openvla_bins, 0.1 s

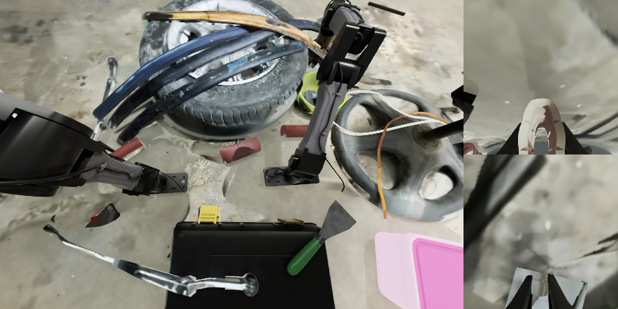R 392 -438 731, 21 7 98, 60 77 -19, 17. L -402 12 529, 21 5 98, -68 -71 18, 36. Camera 568, 4 -30 -95

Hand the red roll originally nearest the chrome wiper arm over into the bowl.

129 127 127 129 128 126 0 128 127 125 128 128 128 97
